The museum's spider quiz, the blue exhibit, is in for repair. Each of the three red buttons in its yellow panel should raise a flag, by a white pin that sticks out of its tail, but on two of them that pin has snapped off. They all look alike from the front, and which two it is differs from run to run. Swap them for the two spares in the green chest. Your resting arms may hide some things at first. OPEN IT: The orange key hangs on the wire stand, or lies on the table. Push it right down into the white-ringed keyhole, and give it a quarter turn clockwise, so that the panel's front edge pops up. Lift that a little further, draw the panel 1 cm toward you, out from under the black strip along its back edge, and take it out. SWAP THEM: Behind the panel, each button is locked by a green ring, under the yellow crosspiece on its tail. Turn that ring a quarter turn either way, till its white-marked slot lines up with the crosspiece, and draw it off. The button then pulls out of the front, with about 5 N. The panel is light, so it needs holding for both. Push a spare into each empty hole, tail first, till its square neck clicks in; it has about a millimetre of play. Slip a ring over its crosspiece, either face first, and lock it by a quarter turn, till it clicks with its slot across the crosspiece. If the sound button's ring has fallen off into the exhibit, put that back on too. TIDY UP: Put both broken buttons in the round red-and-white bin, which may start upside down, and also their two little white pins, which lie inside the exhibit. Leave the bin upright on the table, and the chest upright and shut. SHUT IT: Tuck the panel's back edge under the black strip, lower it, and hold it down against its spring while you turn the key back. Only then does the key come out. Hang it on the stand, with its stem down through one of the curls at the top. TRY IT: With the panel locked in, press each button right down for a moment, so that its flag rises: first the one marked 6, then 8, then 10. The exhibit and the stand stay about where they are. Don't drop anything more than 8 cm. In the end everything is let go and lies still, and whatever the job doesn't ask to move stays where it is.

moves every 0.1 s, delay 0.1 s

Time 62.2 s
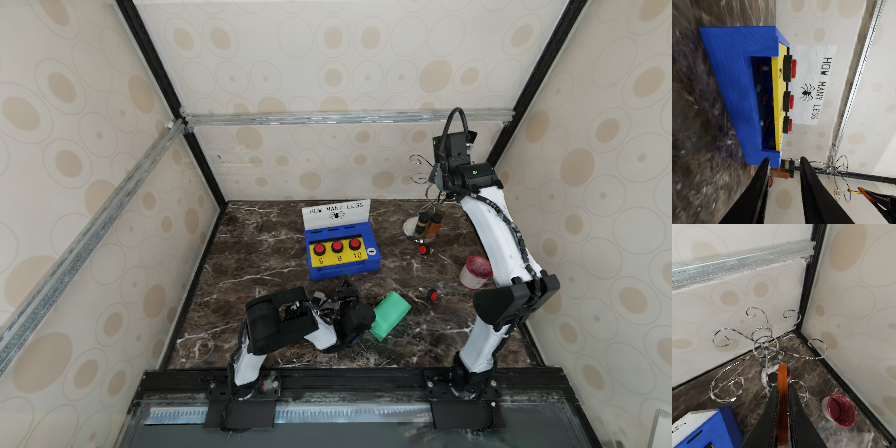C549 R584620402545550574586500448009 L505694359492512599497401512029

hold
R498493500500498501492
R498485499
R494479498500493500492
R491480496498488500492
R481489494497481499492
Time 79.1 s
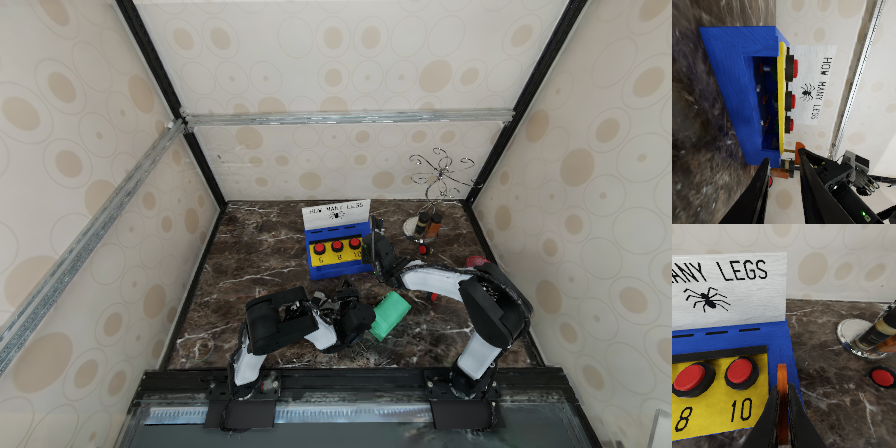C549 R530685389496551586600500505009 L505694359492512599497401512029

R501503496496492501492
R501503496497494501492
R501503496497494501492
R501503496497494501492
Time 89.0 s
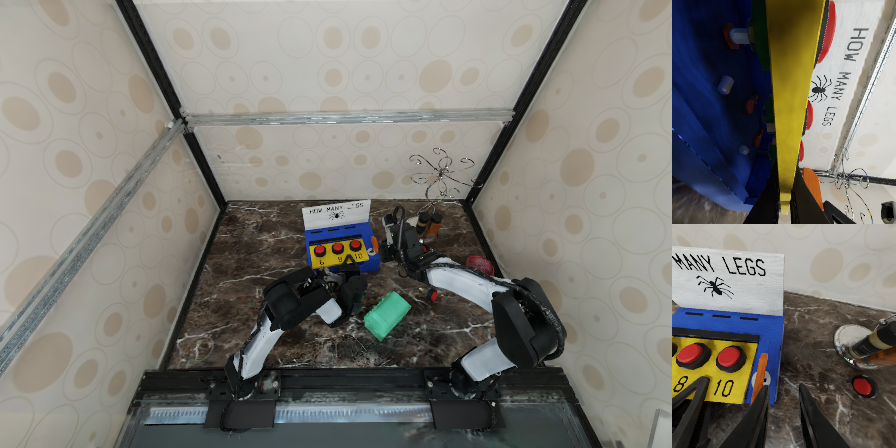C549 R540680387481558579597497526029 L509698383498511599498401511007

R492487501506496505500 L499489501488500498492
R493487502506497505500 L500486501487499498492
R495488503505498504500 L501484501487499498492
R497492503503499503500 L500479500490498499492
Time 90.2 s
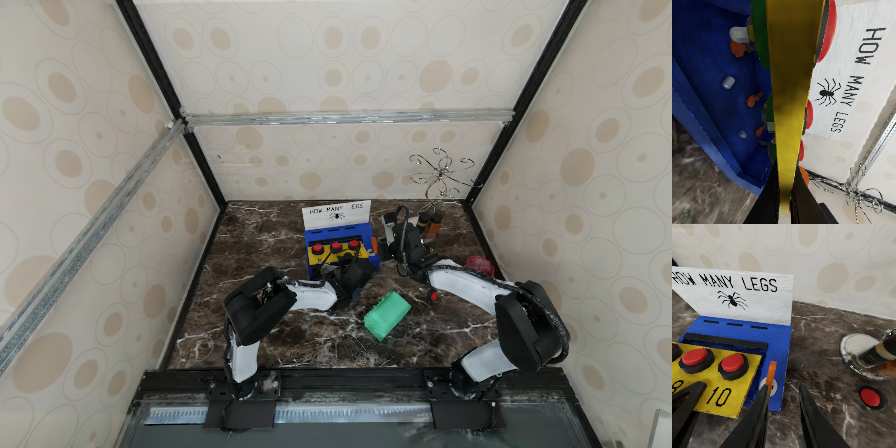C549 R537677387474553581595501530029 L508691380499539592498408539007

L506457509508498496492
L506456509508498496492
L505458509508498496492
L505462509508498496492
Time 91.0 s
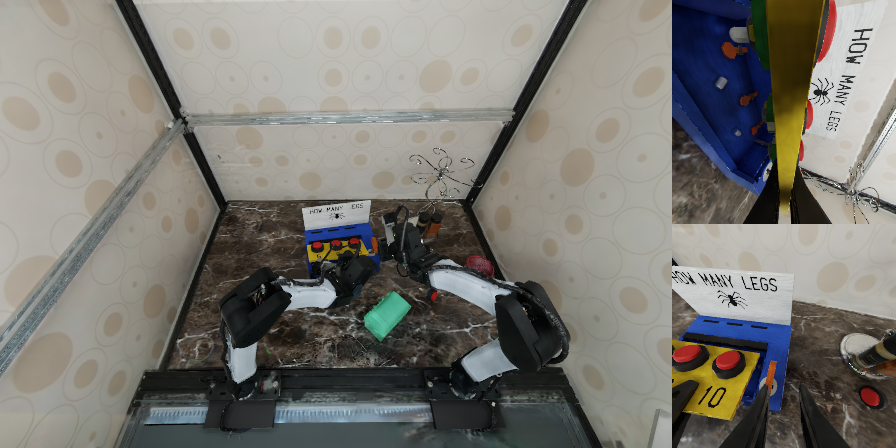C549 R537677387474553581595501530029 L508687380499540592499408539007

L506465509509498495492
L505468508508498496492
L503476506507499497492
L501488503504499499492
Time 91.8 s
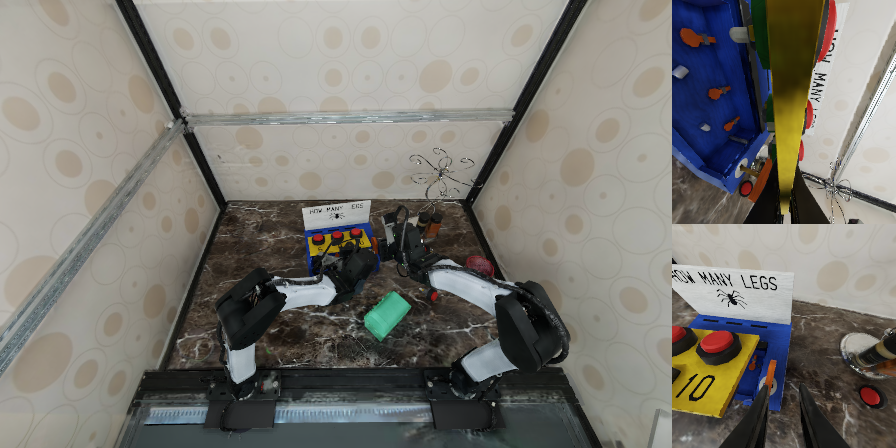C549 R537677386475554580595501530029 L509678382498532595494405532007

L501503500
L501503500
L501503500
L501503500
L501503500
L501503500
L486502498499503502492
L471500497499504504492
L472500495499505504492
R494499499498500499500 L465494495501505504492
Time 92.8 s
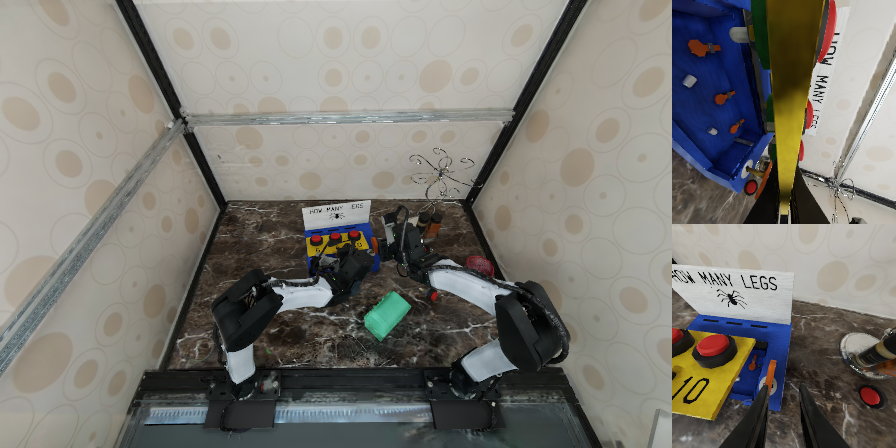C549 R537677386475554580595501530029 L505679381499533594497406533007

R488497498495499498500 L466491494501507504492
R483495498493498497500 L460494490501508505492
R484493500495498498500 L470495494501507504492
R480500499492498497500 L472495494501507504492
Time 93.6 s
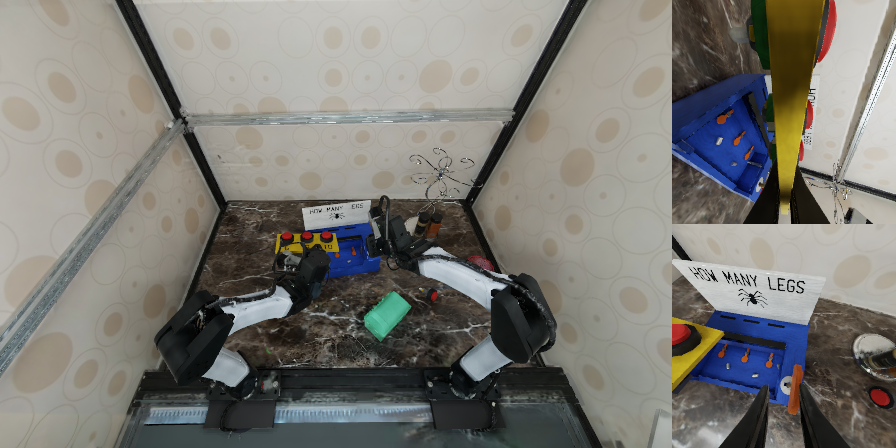C549 R526673385473563573594500535029 L481675378503532595507406532007

R469523492482498492500 L465498489500510506492
R470528491482498492500 L465501488499511507492
R472530490482498492500 L466504487498512508492
R475529490483498492500 L469506487497512508492
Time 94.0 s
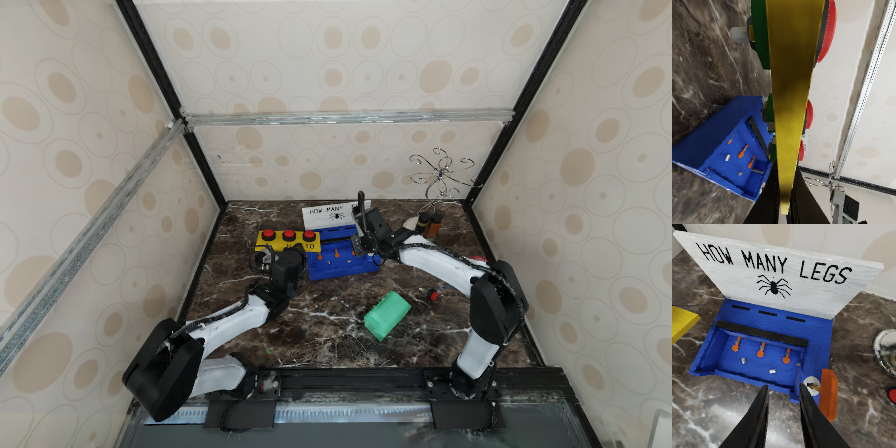C549 R516677385475574562593500538029 L466671376506530595511405529007

R483524491486499494500 L483508489496511507492
R487521492488499495500 L489510490496511506492
R490519492490499496500 L491512490496511505492
R488517494491498497500 L488511490497509505492
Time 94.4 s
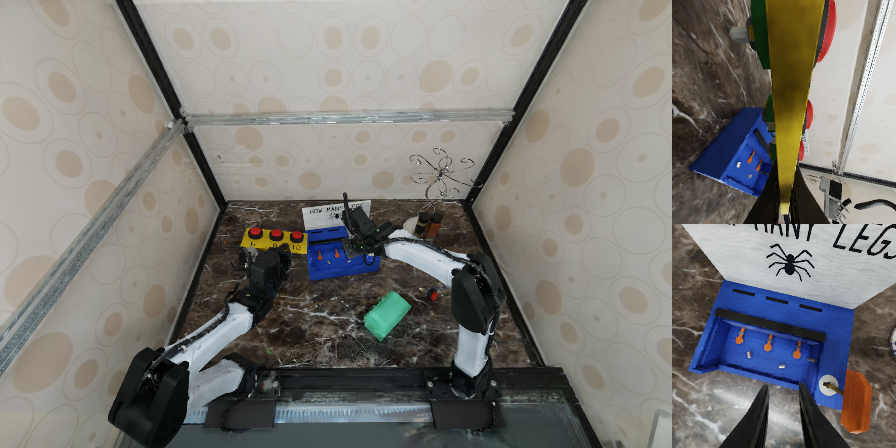C549 R511682383479582553592499538029 L457669374509531595518406529007

R487517494492498498500 L489508491497508504492
R488516495493498498500 L494507492498508503492
R489514495493498498500 L496508493498507503492
R490513496494498499500 L497508493498507502492
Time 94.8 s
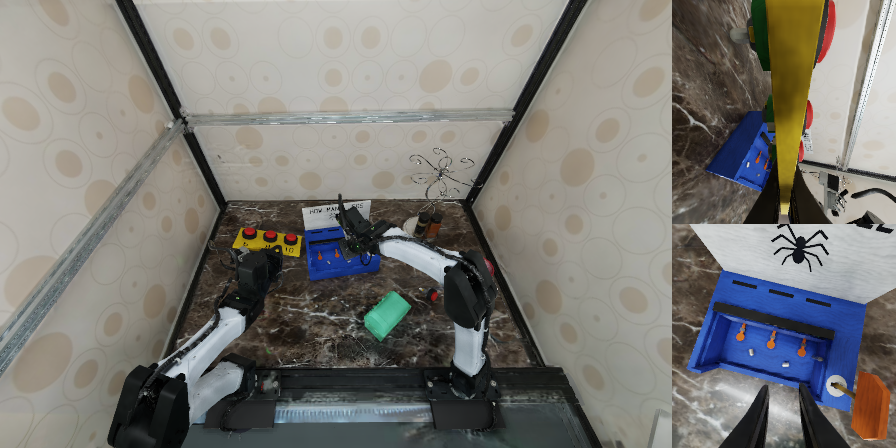C549 R509684383480585549592498539029 L452669373512532594522407529007

R491511496495498499500 L497508494498506502492
R493510496495499499500 L495507494499506502492
R493510497496499499500 L496506494499506502492
R493509497496499500500 L499506494499505501492
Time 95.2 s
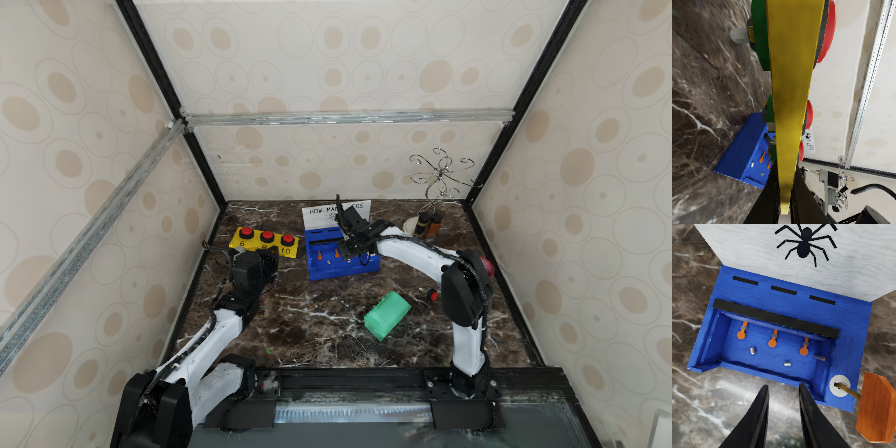C549 R508685382481586548592499539029 L449669372513533593525408530007

R493510497497499500500 L503506495499505501492
R494508498497499499500 L505506496499504500492
R496505499 L504506496499503500492
L503506496499503500492
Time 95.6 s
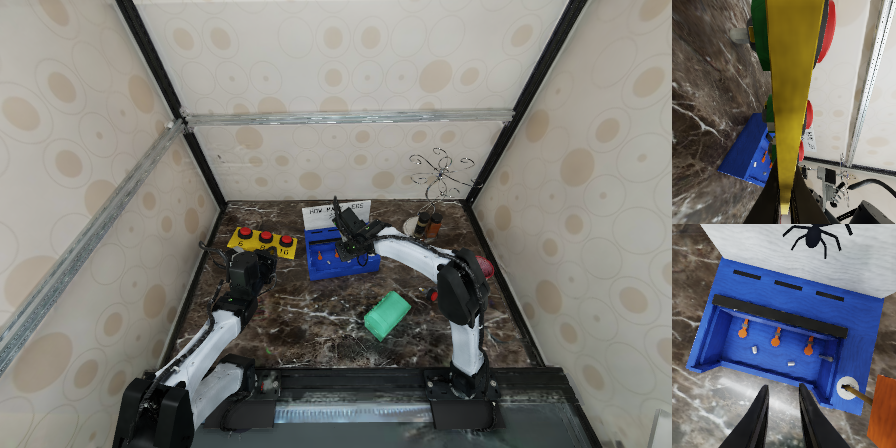C549 R507687382481587545592499540029 L449670372514534593526408530007

L503505497500503500492
L503504497
L501502498
hold
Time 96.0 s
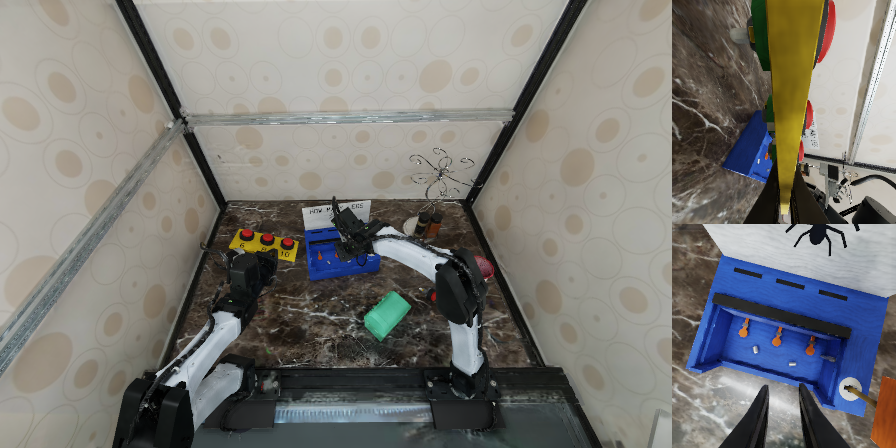C549 R506688382481588544592499540029 L449671371516535592527409531007

L500496501
L499497501
L499497501
L499498501
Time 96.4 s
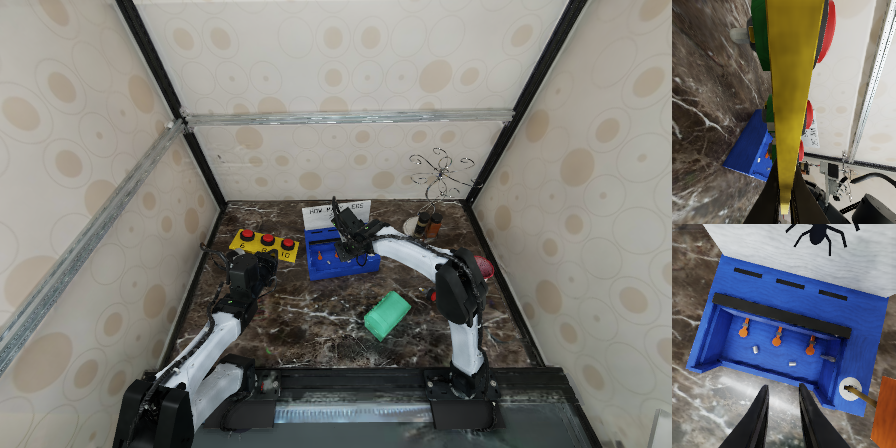C549 R506688382481588544592499540029 L450672370516535592527409530007

L500498501
hold
hold
hold
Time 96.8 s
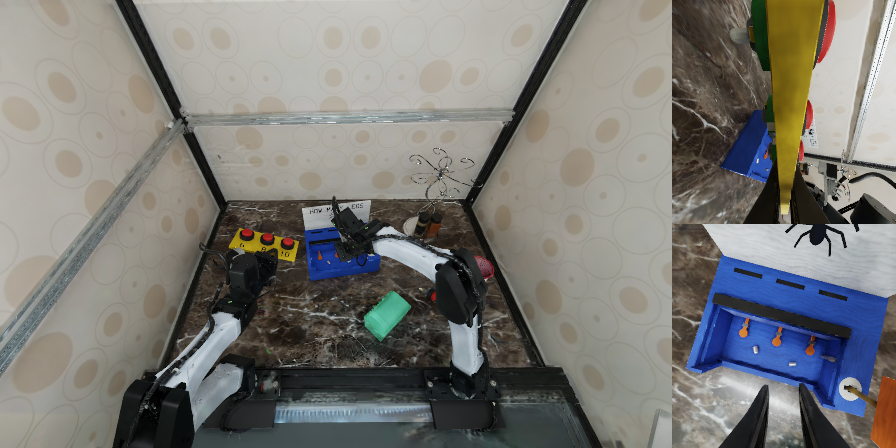C549 R506688382481588544592499540029 L450671371516534593527408529007

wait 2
R503492502497499499500
R507485503494498497500
R509491504490495495500
R514506501485493491500
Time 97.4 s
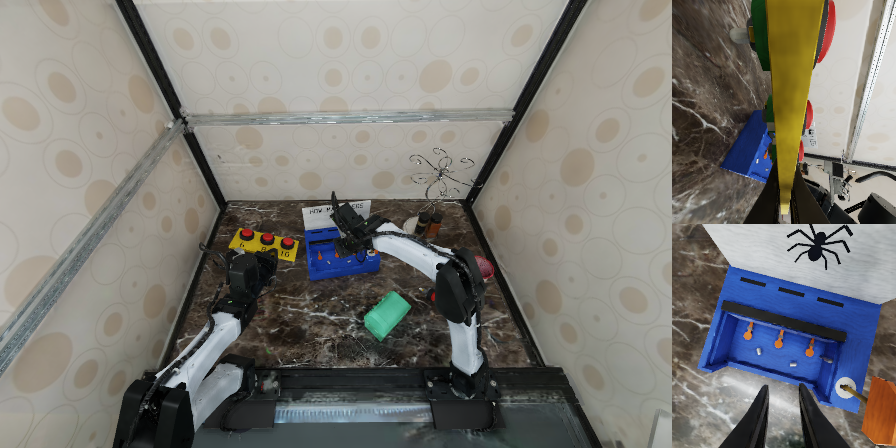C549 R505683383480588544591501541029 L450671371516534593527408529007

R516531496482492489500
R514543491482492489500
R512544488485493490500
R508532491489494493500
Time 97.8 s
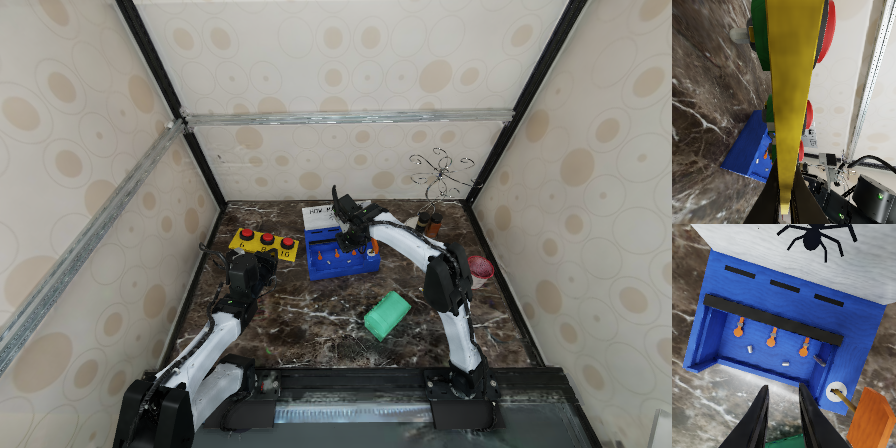C549 R508686386484593534590500544029 L450671371516534593527408529007

R505522495493495496500
R504517498495496498500
R504516498495496498500
R504517499496497498500
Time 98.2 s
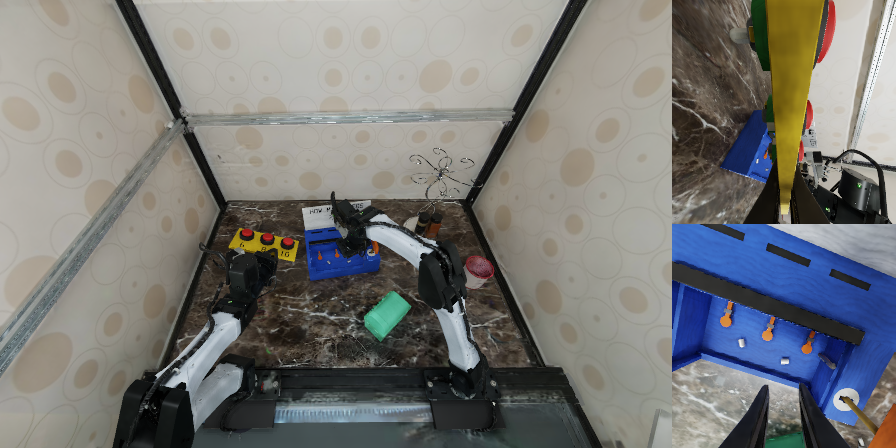C549 R509693384488596526588499547029 L450671371516534593527408529007

R504518498496497498500
R503517498496497498500
R503518498496497498500
R504518499496497498500
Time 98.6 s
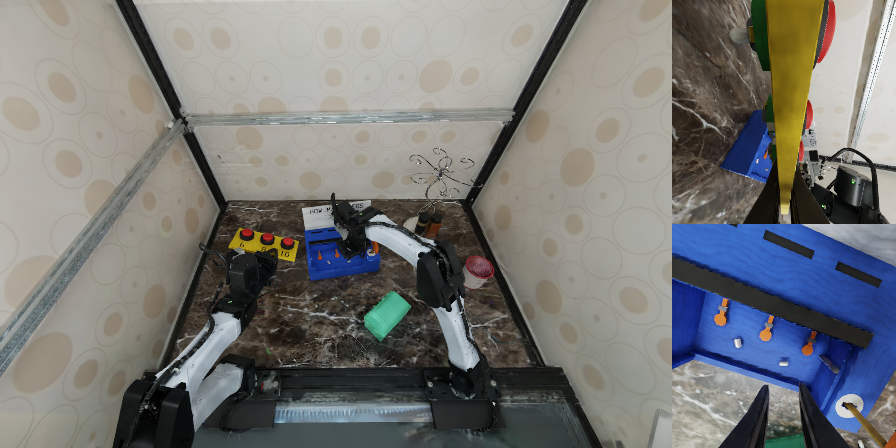C549 R510696384489596524588499548029 L450671371516534593527408529007

R503515499497498498500
R503511499497498499500
R503509499
R503508499
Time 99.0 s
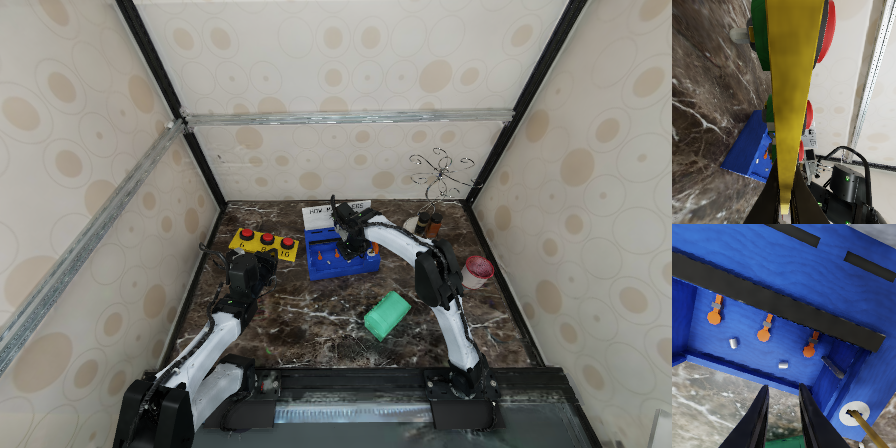C549 R510698384489597522587499549029 L450671371516534593527408529007

R503508499
R502508499
R501506498
R501504498
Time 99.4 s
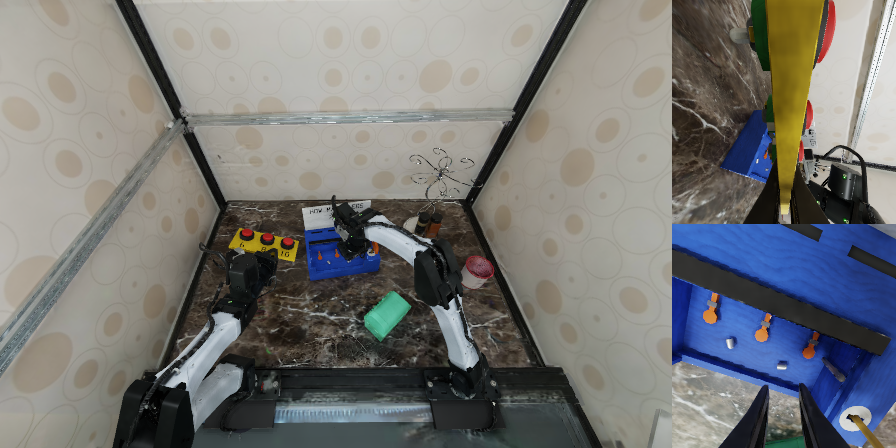C549 R510700384489597521587499550029 L450671371516534593527408529007

R501502498
R501501498
R501501499
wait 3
R499508500500499500500
R498513501501498500500
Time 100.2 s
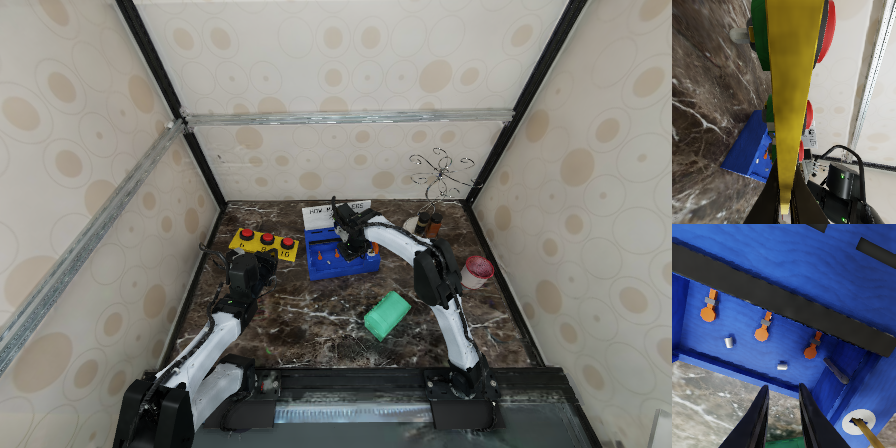C549 R510701384489597520586499550029 L450671371516534593527408529007

R498513501
R497512502501498500500
R495510504
R495511504501498500500
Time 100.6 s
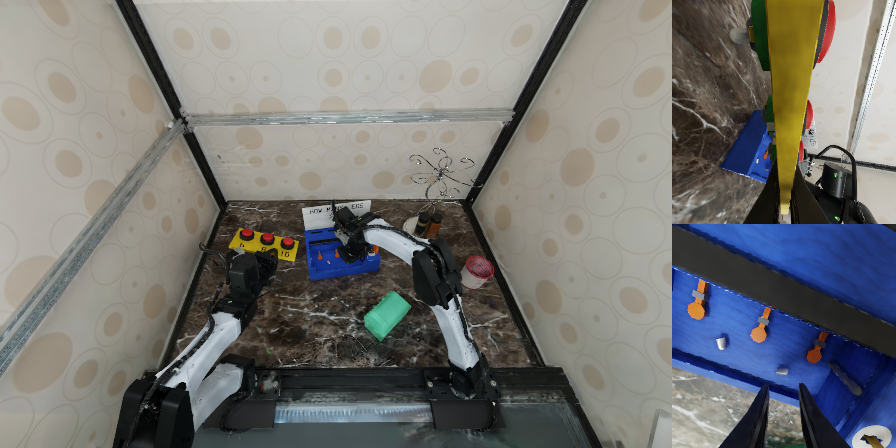C549 R511704384489597520586499552029 L450671371516534593527408529007

R496512503
R497511502500498500500
R497510501
R497510501
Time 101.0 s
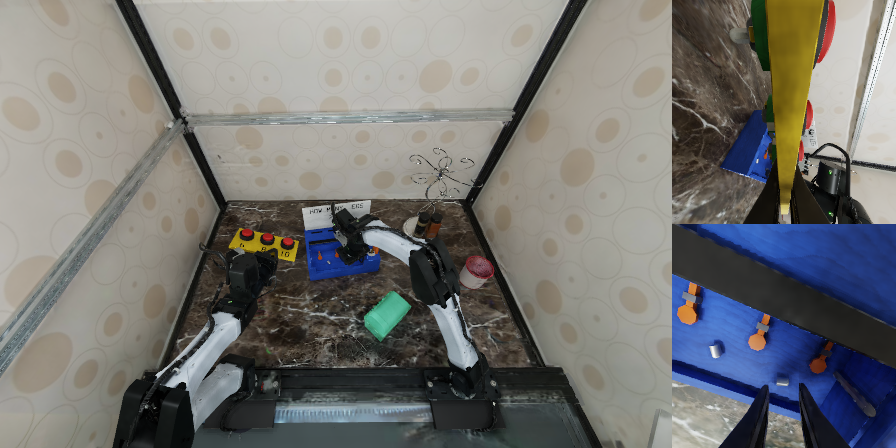C549 R510707384489597520585499553029 L450671371516534593527408529007

R498508501
R498506501
R498503501
R498502501
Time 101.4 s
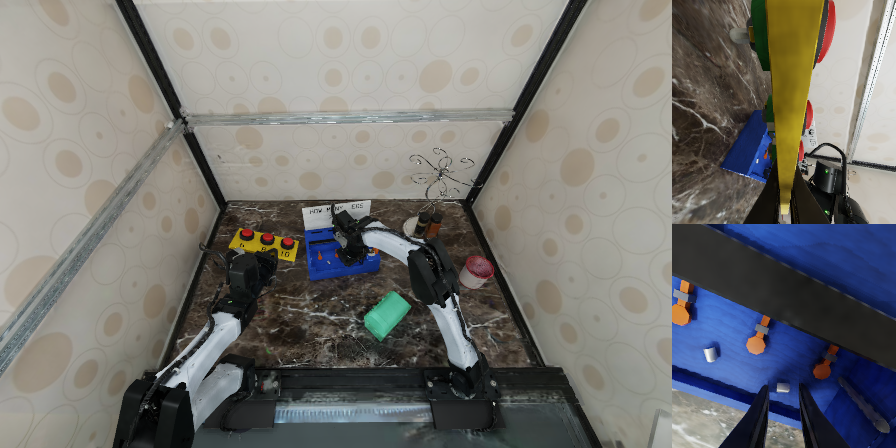C549 R510709384489597520585499553029 L450671371516534593527408529007

R498502501
R498502501
R498501501
hold
hold
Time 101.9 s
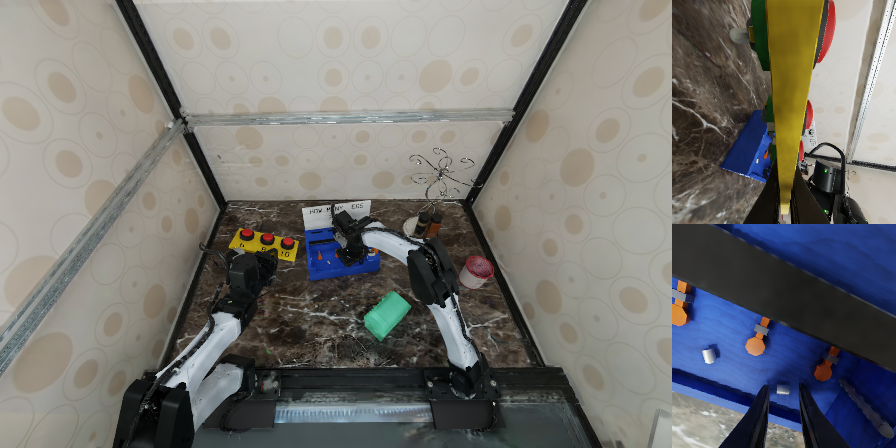C549 R510709384489597520585499553029 L450671371516534593527408529007

R499500501500499500477
R499500501500500500477
R500500501501500500488
R501500500500500500495
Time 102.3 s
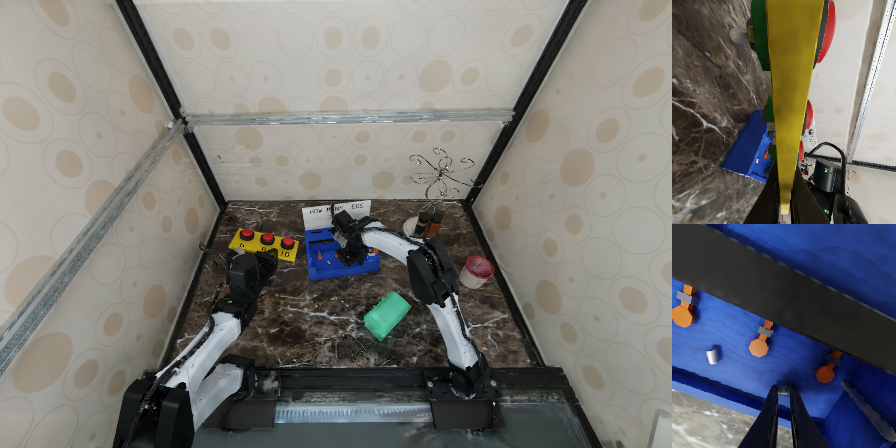C549 R509709385488597519584500554011 L450671371516534593527408529007

R501500500500500500495
R501500500500500500495
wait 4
R501490499
R501480498
R503465497
R503451496
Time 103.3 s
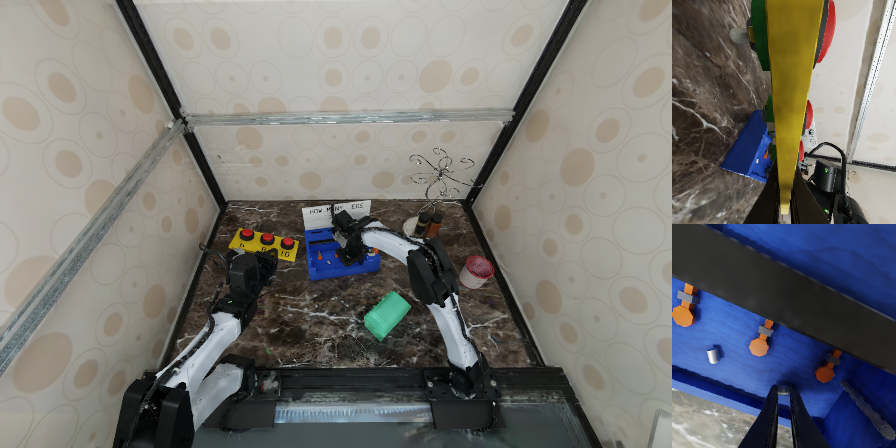C549 R509708384488598519584500554011 L450671371516534593527408529007

R512444490501502500490
R522442482500505500490
R533447476499507500490
R540453474499510500490
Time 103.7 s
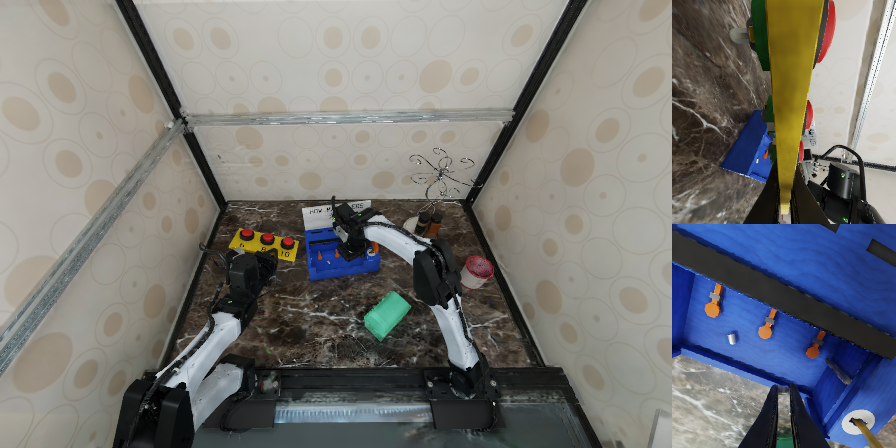C549 R510700383489598518584500554011 L450671371516534593527408529007

R544463472498512500490
R545471474498512500490
R545475476498512500490
R544475478499513501490
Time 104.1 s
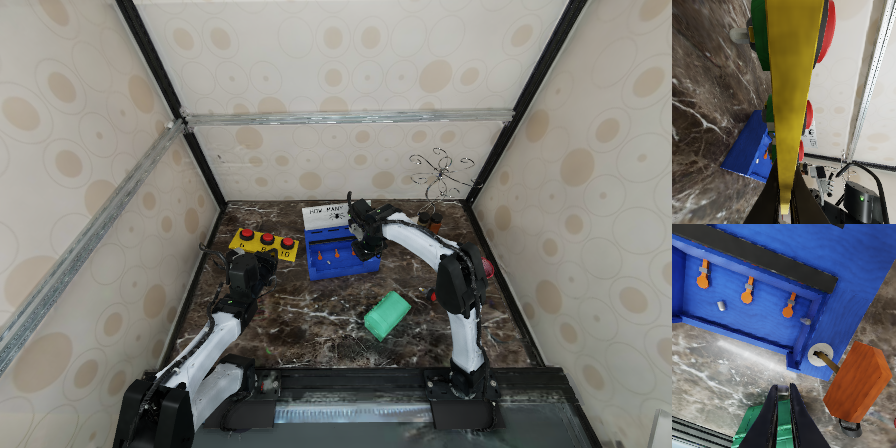C549 R524690376491598517589500545012 L450671371516534593527408529007

R532478484500510501490
R532479485500510501490
R535482486499510501490
R543483483498512501490
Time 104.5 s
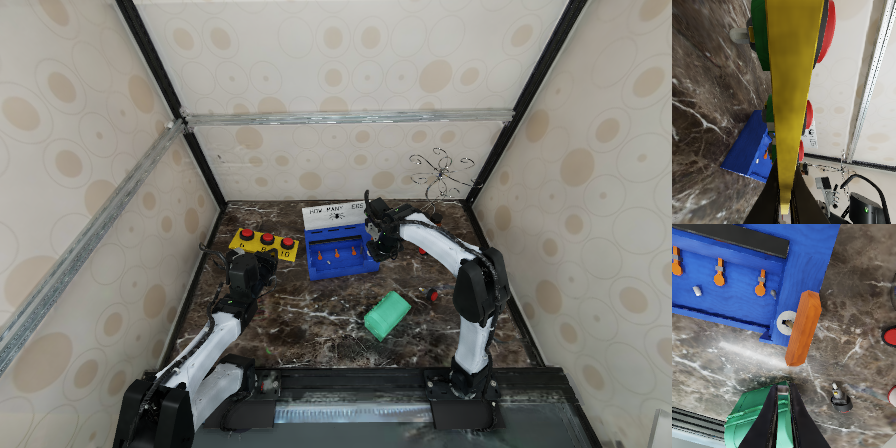C549 R535686372493598516593500537012 L450671371516534593527408529007

R535482487499510501490
R535483487500510501490
R536486487499510501490
R543488486498511501490
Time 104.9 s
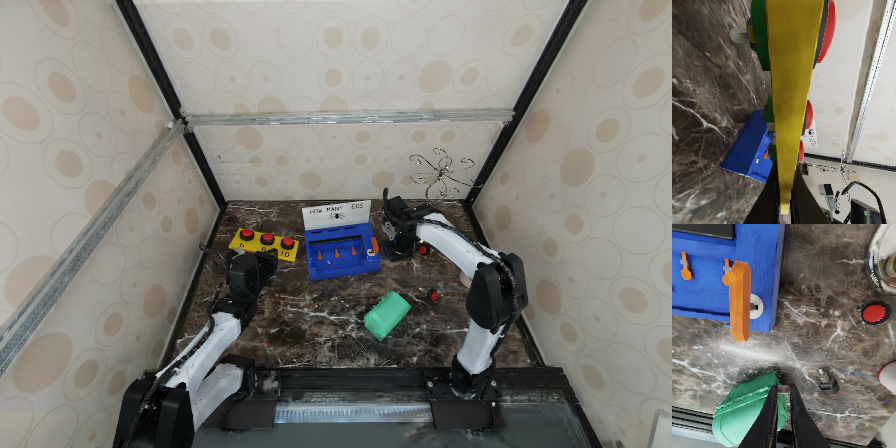C549 R546684371495599516596500528012 L450671371516534593527408529007

R535487489499509501490
R534488490499508501490
R535490489499507501490
R539492489498508501490
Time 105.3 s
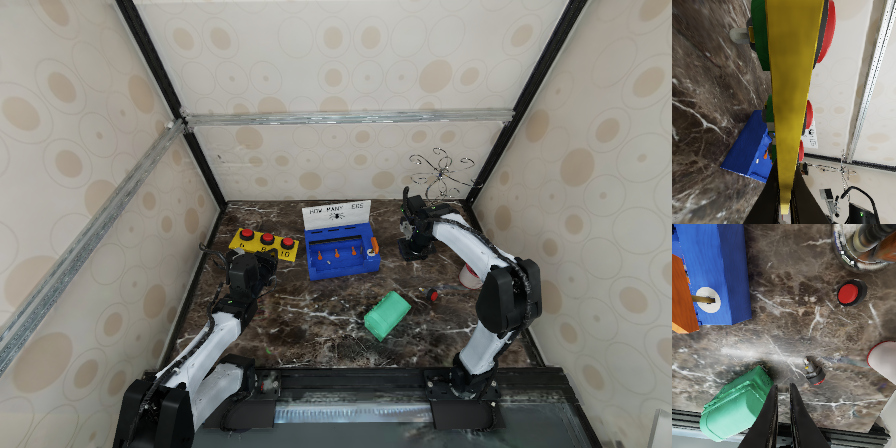C549 R559683370497599514599501515012 L450671371516534593527408529007

R544493491498509500490
R543493492498509500490
R540494492498508500490
R540495492498508501490
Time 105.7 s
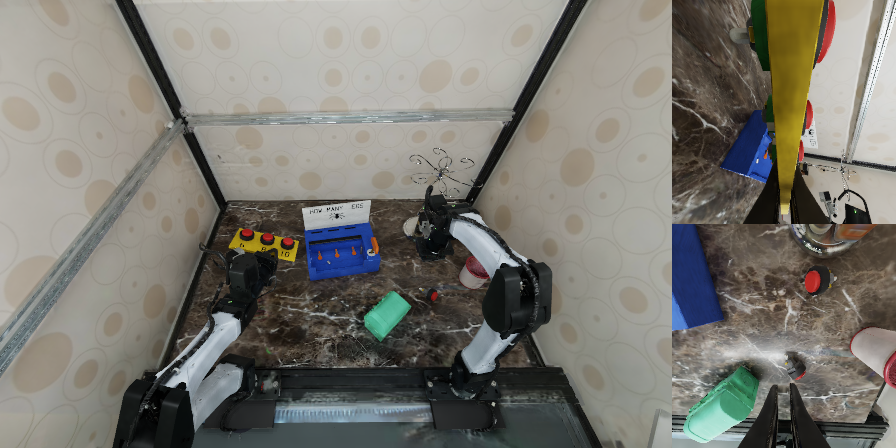C549 R574684370499599512600500503012 L450671371516534593527408529007

R540496493498508501490
R539498493498508501490
R538500495497509501490
R538503496496509501490
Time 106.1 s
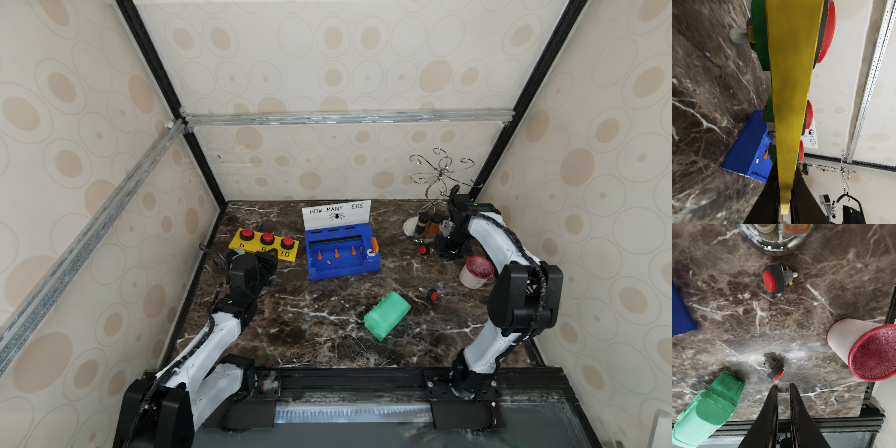C549 R589684370501599511600500491012 L450671371516534593527408529007

R537504498496508501490
R538503501497509501490
R538500503498510500490
R537499503498510500490
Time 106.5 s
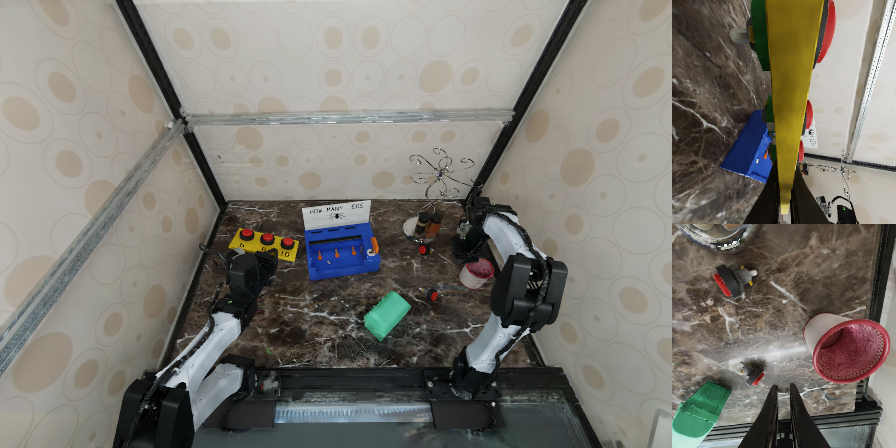C549 R603688370501600506598500479012 L450671371516534593527408529007

R533499501498509500490
R527499499498508500490
R521498498498506500490
R517496499498505500490
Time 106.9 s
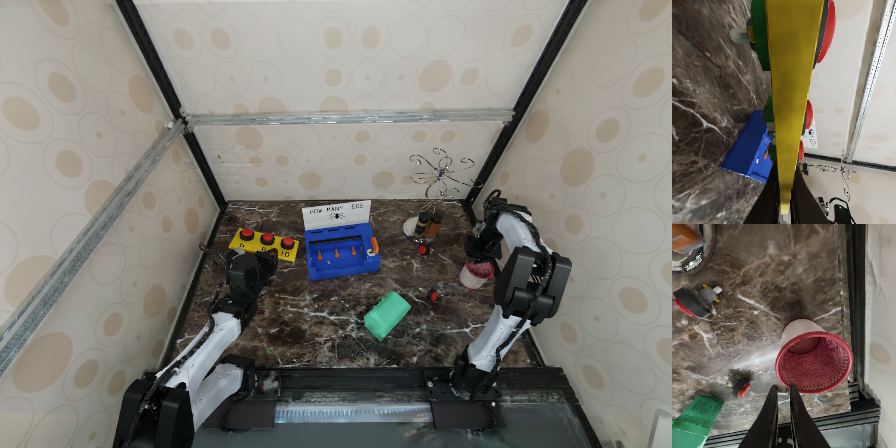C549 R613690372502600505595500470012 L450671371516534593527408529007

R514495498498504500490
R511495498499504500490
R507494496499503500490
R506494497
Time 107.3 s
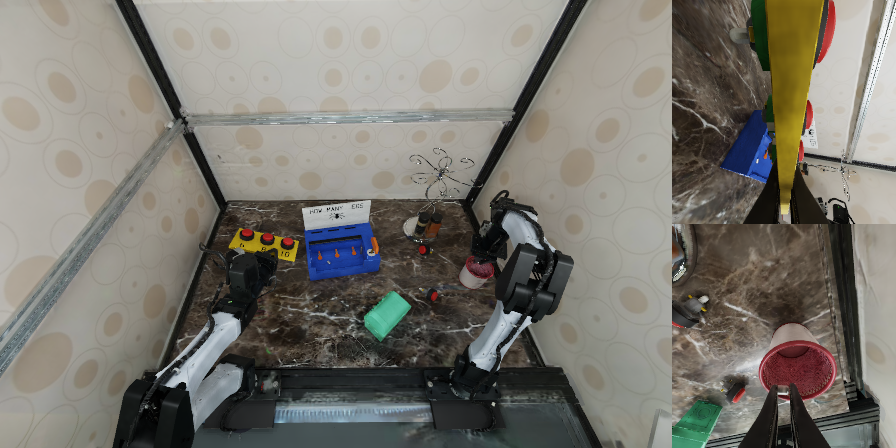C549 R619692372502600504594500465012 L450671371516534593527408529007

R507494497499503500490
R508495498498503500490
R509496497498504500490
R506495497498503500490
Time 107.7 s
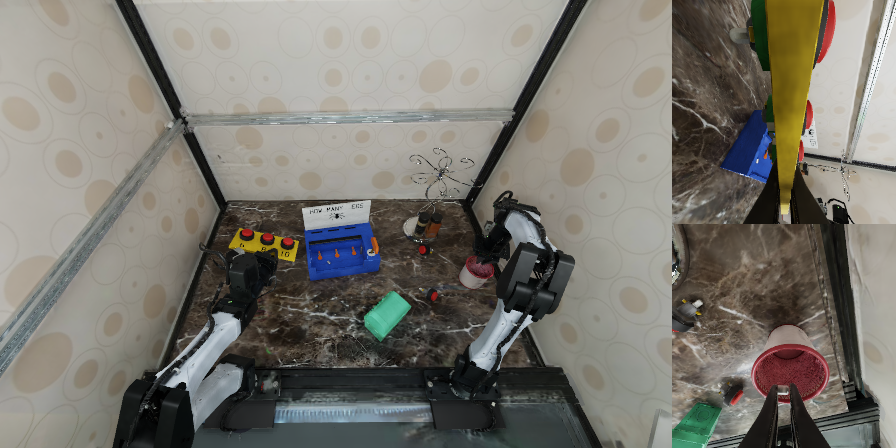C549 R621692372502600503593500462012 L450671371516534593527408529007

R503494496
R501493496
R500492496
R500493496
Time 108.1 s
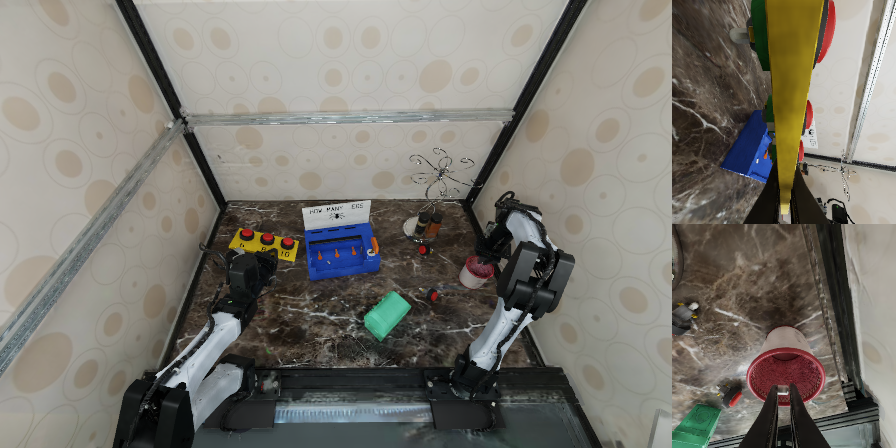C549 R622692372501600502592500461012 L450671371516534593527408529007

R500493497
R501495497
R501497498
R501498498
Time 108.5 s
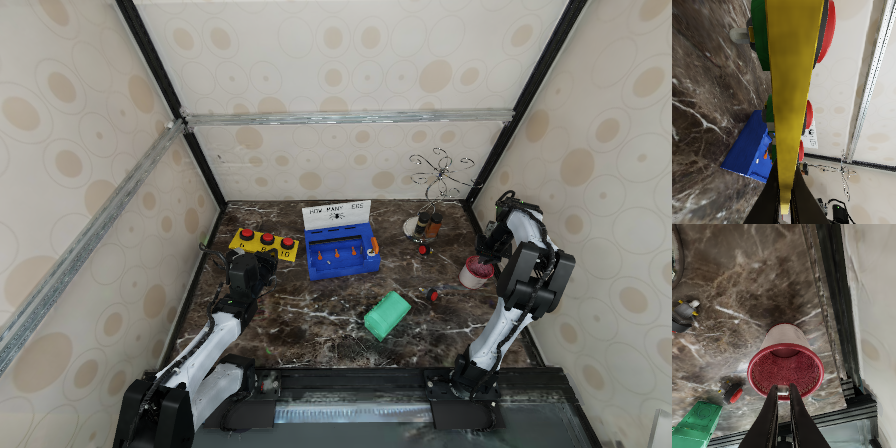C549 R622691372501600501592499461012 L450671371516534593527408529007

R501498500
R500498500
R500498500
R500498500
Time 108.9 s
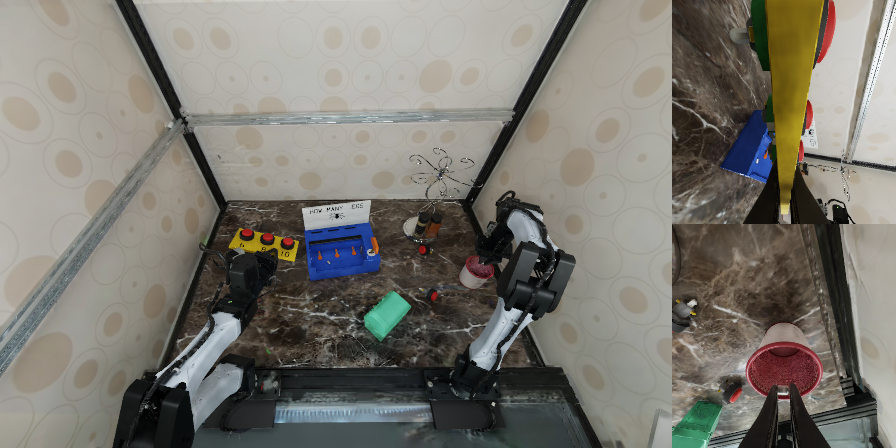C549 R622691371501600501592499460012 L450671371516534593527408529007

R500498500
R500498501
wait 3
R500507500
R500516499
R500523498
R500526498
R501523501
R501519502
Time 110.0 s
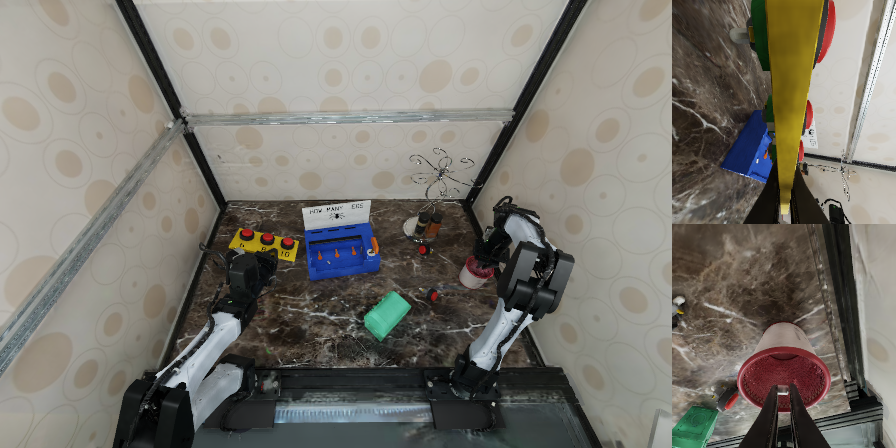C549 R622696370501600500592499460012 L450671371516534593527408529007

R501516502
R501515501
R501515501
R500517500
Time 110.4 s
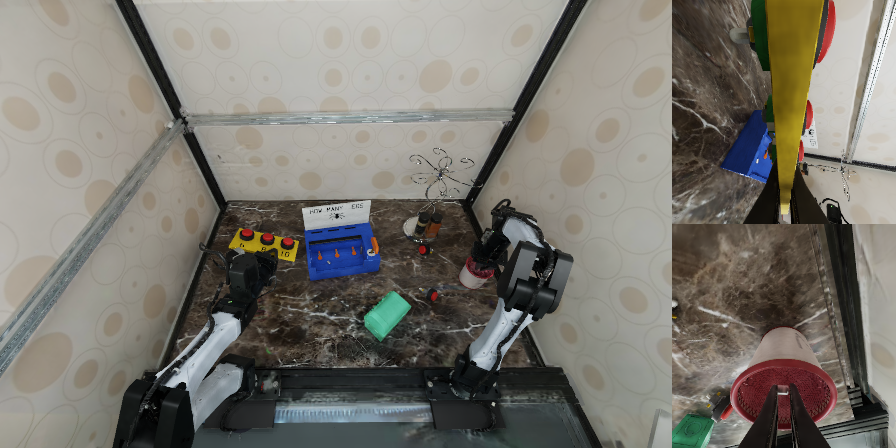C549 R622699371502600502592499460012 L450671371516534593527408529007

R500518499
R499517499
R499515499
R499513499
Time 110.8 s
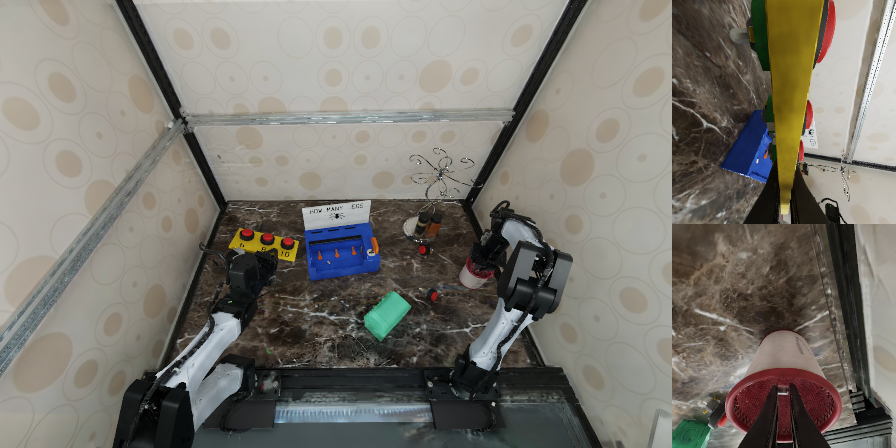C549 R622701371502600503592499460012 L450671371516534593527408529007

R499512498498500501514
R499512497498500501514
R499512497498500501512
R499512497
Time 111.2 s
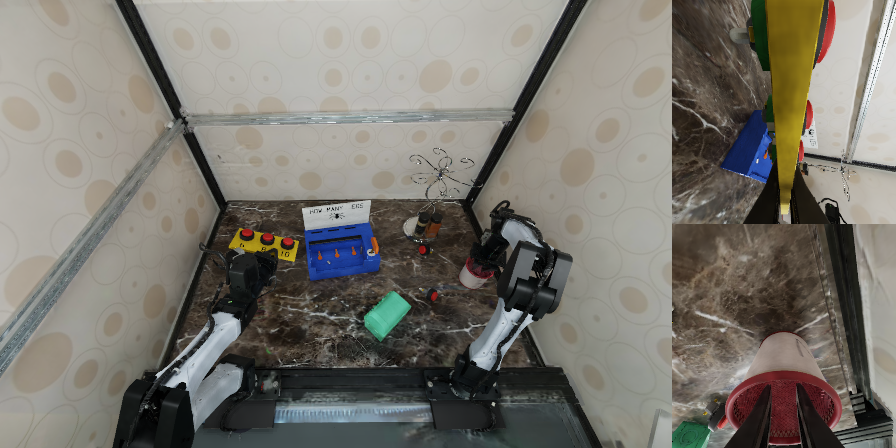C549 R623702371503600504592499460024 L450671371516534593527408529007

R499511497
R499508498
R499507499
R500505499
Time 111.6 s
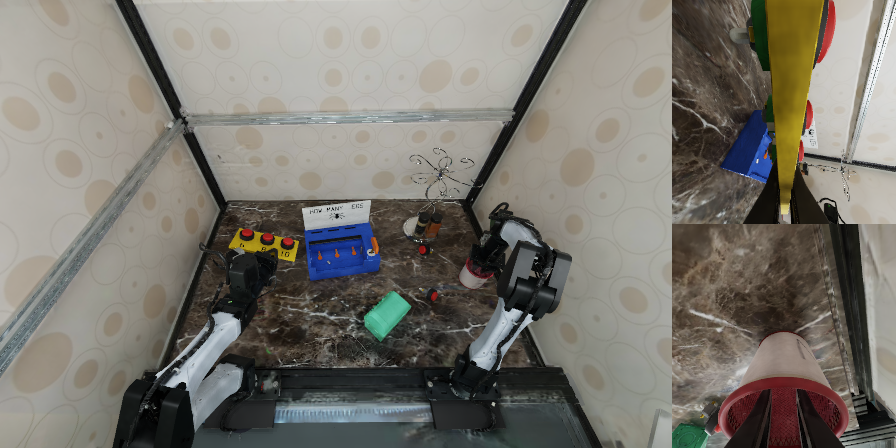C549 R622704371502600503592499460024 L450671371516534593527408529007

R500502499
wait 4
R499488500
R499477499
R495462498500498500500
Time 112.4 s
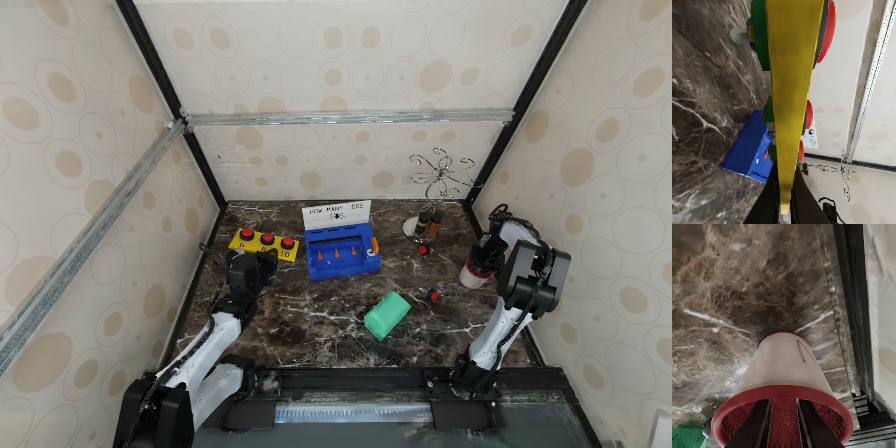C549 R622704370502600501592499460024 L450671371516534593527408529007

R491449498501497500500
R479453490502494500500
R467460481503491500500
R465470479503490500500
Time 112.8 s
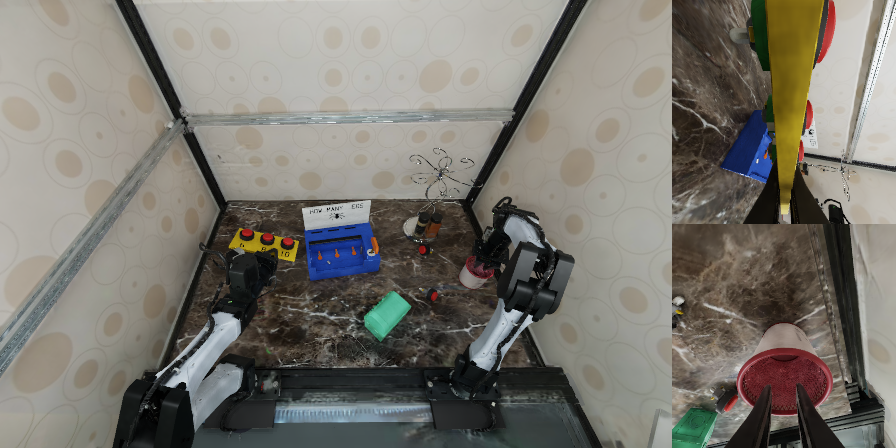C549 R620695370502600502592499461024 L450671371516534593527408529007

R461481479502489501500
R461488481502488501500
R457492481503487501500
R455488486505486501500
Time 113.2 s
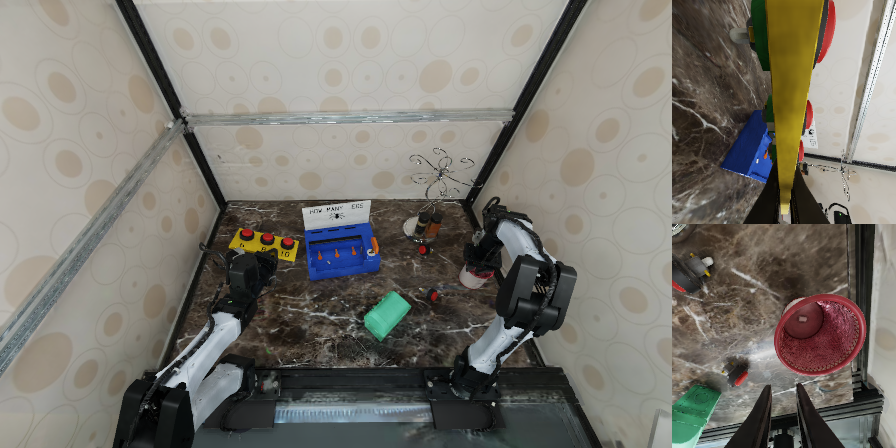C549 R609691362501600501596499471024 L450671371516534593527408529007

R456485491507487501500
R456484495507487501500
R454485496506488501500
R453485498506489502500
